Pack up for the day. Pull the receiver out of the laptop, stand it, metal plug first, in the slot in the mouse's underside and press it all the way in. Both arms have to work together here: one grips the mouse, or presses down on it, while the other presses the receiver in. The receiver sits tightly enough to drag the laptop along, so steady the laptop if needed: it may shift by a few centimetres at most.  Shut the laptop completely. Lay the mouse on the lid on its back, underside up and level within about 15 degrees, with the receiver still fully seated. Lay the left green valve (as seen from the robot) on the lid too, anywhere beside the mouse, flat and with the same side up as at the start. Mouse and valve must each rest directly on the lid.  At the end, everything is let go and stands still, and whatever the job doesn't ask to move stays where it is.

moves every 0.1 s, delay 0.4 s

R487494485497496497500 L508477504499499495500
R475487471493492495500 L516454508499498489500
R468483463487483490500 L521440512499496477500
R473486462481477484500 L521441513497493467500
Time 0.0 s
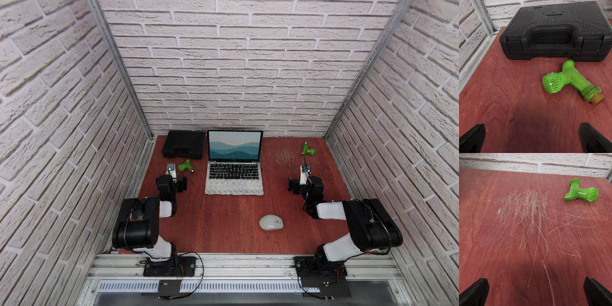C550 R595705379506547588600492498093 L433703379483544588598513513093

R477499462475472480500 L522466508489490459500
R475505460471468478500 L528484505483490454500
R470507456471464478500 L535490507482489453500
R469507453472462479500 L538490512482487453500
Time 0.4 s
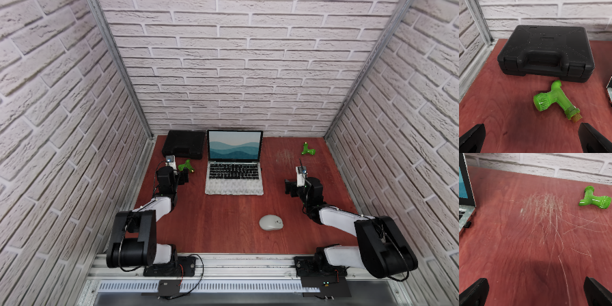C550 R586696370495552585597484515093 L438682385487542590598493517093

R470507452474460480500 L540495515480485454500
R471506451475460481500 L541496516479483455500
R471508451476459482500 L541497517478480456500
R471510451476459483500 L541498517478479457500
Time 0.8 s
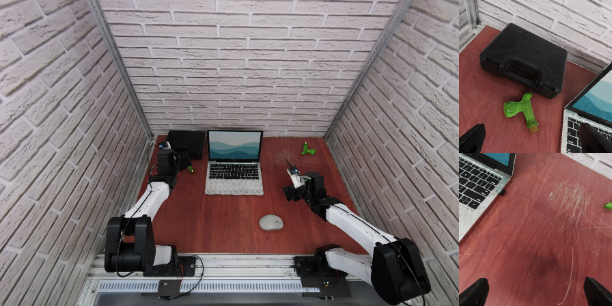C550 R578695362484570569585474546093 L446675390498554584587460528093

R473513451476459484500 L541500518476477459500
R475513451477459486500 L540501517475475461500
R475512452478459487500 L540501518474474463500
R475512452478459488500 L540501516473473465500
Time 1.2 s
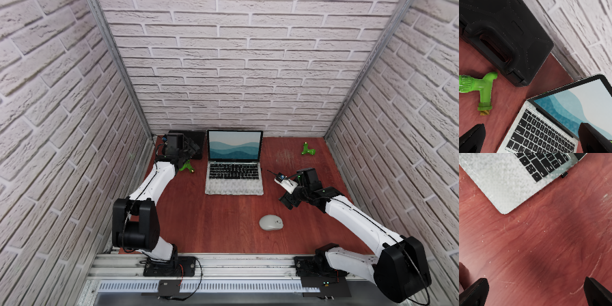C550 R568696351476586544555475580093 L459672398511566574558435549093

R471513449481465491500 L547501521478479474500
R469514446484472493500 L554501526483486483500
R480508459489483497500 L541504514488492491500
R492503475493492498500 L521507501491495496500
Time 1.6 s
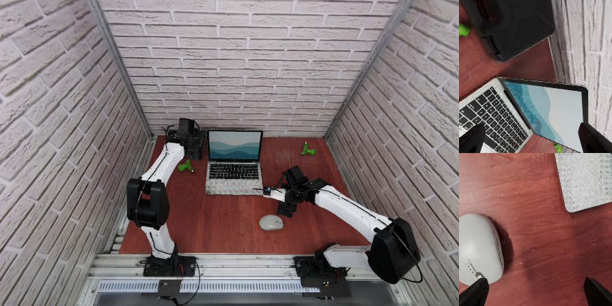C550 R559700339477596515515488598093 L471671408520575564519433572093

R503501489495499499500 L501508491492495498500
R505501491495500498500 L493503495495496499500
R505501491495500498500 L494501498497497500500
R505501491495500498500 L494500499498497500500
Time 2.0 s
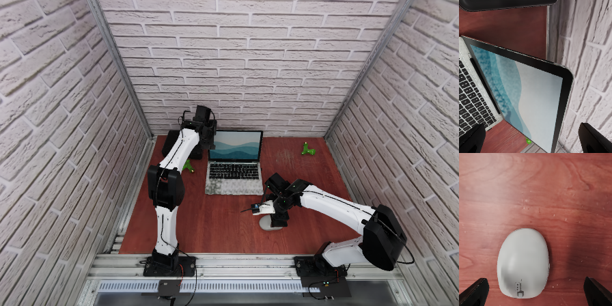C550 R550703328479598501490497599093 L487670416526578557504440580093

R504500492496500499500 L495499501
R502500495497500499500 L497500501
R501500497 L498500501
L500502501
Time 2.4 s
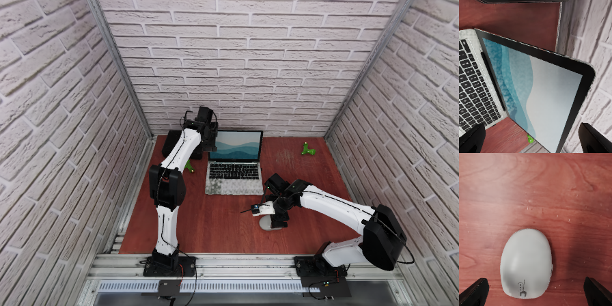C550 R551703326480598499490499599093 L486671414525580555501443582093

L500503501
R499499502 L500502501
R499499502
R499499502
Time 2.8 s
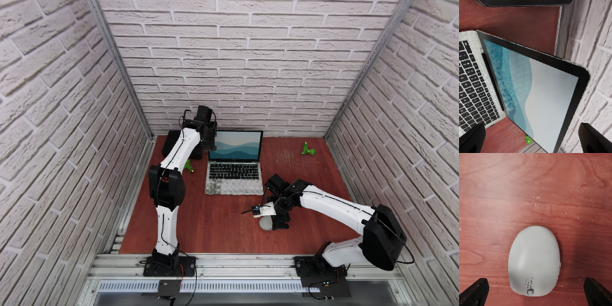C550 R552703325481598497490501599093 L486670414524580555500443582093

R499498502
R499498502
R499499502
hold
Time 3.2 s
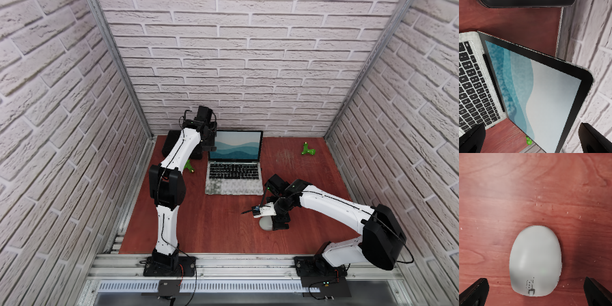C550 R551703325481598497490502599093 L486671415524580555500444583093

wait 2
R499509500 L501501514499500500500
R498518500 L502503527498500500500
R498527499 L503511531497501500500
R499533497 L503523522494501501500
R499533497 L505531509492502501500
R497532498 L508530505494502501500
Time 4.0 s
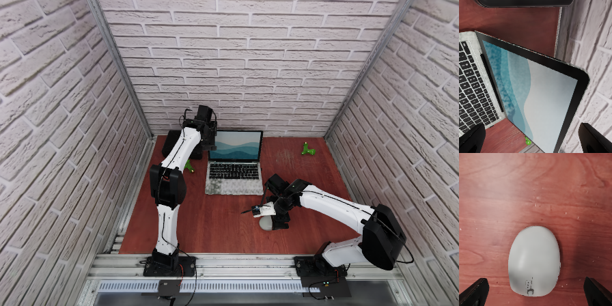C550 R551704326481598497490501599093 L486669420524579557500442581093

R497522499 L507521499495502501500
R497513499 L506510497497502500500
R497506499 L506507487498502500500
R499505497 L506507476498502499500
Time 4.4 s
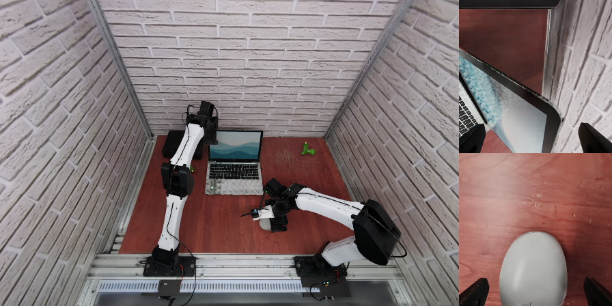C550 R551713325482598496490502599093 L486676428523581554499444583093

R500505496 L506503462497502500500
R501505495 L507484457500503499500
R501503497 L505486441495505502500
R501502498 L504489432493507504500
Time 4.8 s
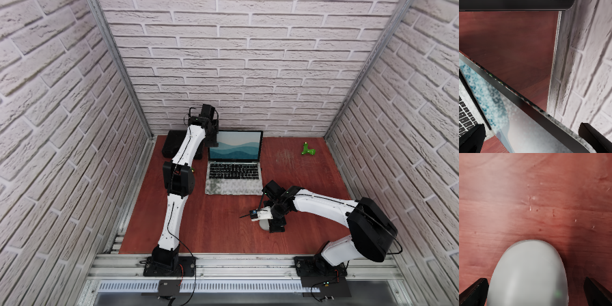C550 R550716326481598498490500599093 L486684426522584550499449586093

L502495425491510506500
L501500423489513507500
L500508423488516508500
L499514422486518510500
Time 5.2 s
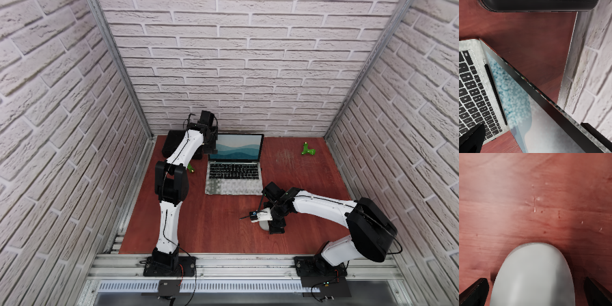C550 R551717325481598497490501599093 L486681414522584549501449586093

L495525424484520512500
L491533427482521513500
L491544432481518515500
L493553433479515517500
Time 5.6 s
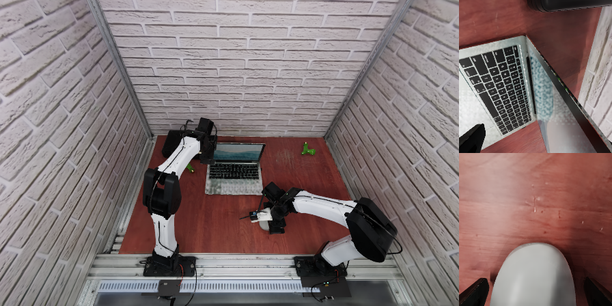C550 R550717325481598497490501600093 L484682395521589541512456589093

L494562439478513517500
L494565445478512516500
L494559459481509512500
L494554469484508510500
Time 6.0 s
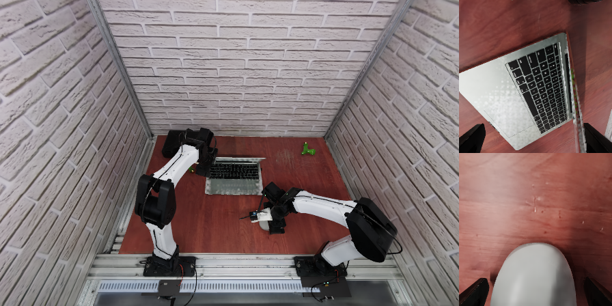C550 R550717325481598497490501600093 L482691381516595529529468590093

L495546477488507507500
L496539482491506506500
L497526485493505505500
L497517487494504504500
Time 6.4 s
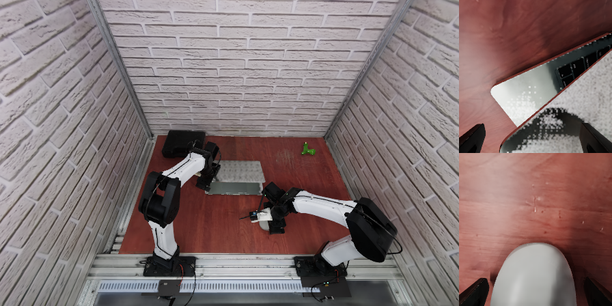C550 R550717325481598497490501600093 L482708370507599512539487591093

L497510487495503503500
L498508487496503503500
L498508487496503503500
L498507487496503503500
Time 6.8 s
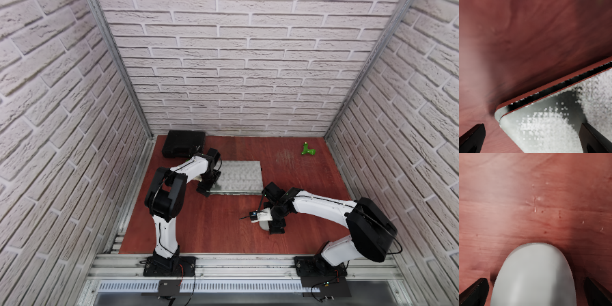C550 R550717325481598497490501600093 L481716369505600507541492591093

L498507487496502503500
L498506488496502502500
L498506488495501501500
L499506488495501501500
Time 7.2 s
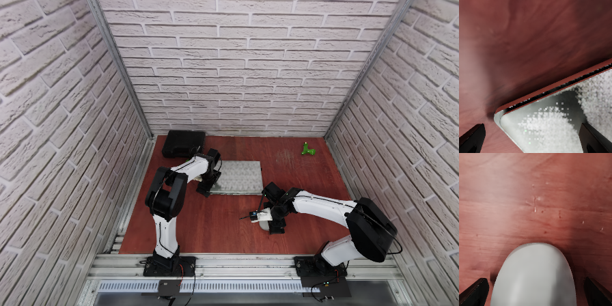C550 R550717325481598497490501600093 L481716369504600507542492590093

L499506488495501501500
L499505488495501501500
L498505488495501501500
L498505488495501501500
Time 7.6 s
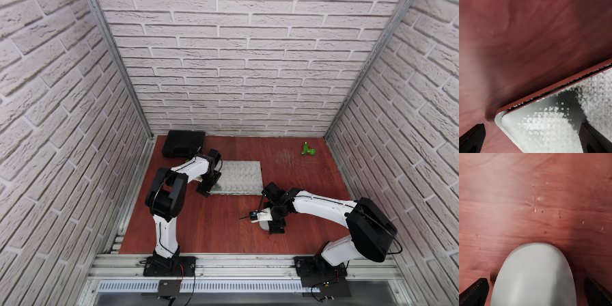C550 R550717325481598497490501600093 L481716369503600508543492590093

L499505488495501501500
L498505488495501501500
L499505488495501501500
R501500500500500500460 L496493485495501501500
R501500500500500500460 L494481482495501501500
R501500500500500500460 L492470479496501501500
R500500501500501500460 L491459481499500499500
R500500501500501500460 L494451489505500497500
R500500501500500500460 L495447494510500495500
R499478501501508504490 L499453496517501492500
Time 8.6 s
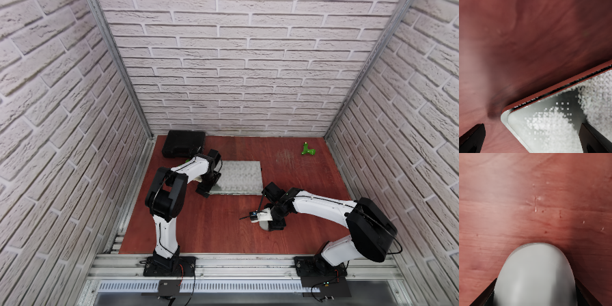C550 R551717325481598497490501600064 L479715365501600502544498590093

R498456501501517508490 L503458498522502489500
R495443504502528516490 L509462501527503486500
R490440509502537522490 L516461510532504484500
R487448517499542526490 L523462515534504482500
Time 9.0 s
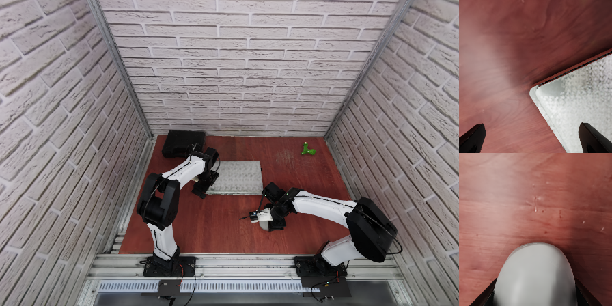C550 R551717325481598497491501600064 L478704360503600507545493589093

R485455522495543528490 L527461517535504481500
R482462532493543532490 L531461520536504480500
R478463541493542535490 L533461520536504479500
R475466548493539539490 L535459521536503477500
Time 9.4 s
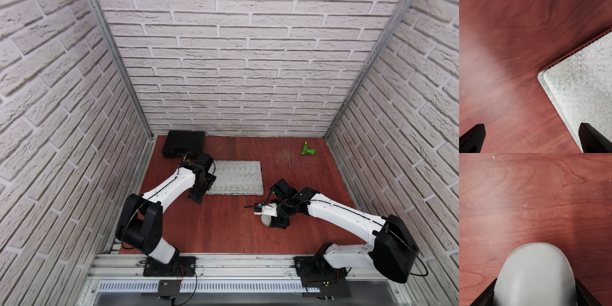C550 R551701326467594509521498598064 L478698354512596526547472584093

R473469550493537541490 L536457522536502475500
R472471553491534543490 L537453522537502474500
R471470556491532545490 L536450522537502473500
R470468559490529547490 L536446522537502472500
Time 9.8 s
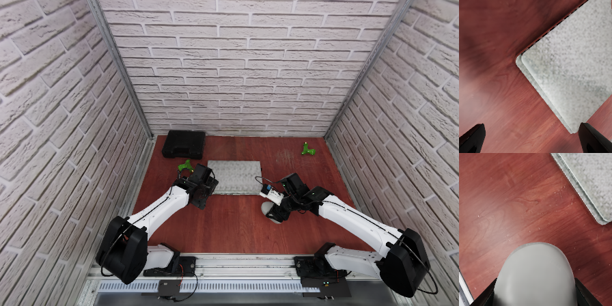C550 R549694335451585520559516579064 L484697353526584547547447570093

R469465560491526549490 L535442522538501471500
R465460560490522550490 L535439520538501469500
R463457559490520552490 L534436518538501468500
R457454555490516553490 L533435517537501467500
